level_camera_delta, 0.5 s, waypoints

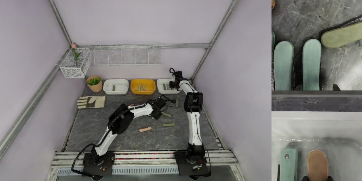R 381 846 765, 0 83 55, 100 0 0, 23. L 175 845 437, 27 92 28, 71 1 -70, 35. Camera 875, 0 77 64, 100 -1 0

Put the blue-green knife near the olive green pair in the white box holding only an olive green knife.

R500500500500500500477 L510518512502500499501
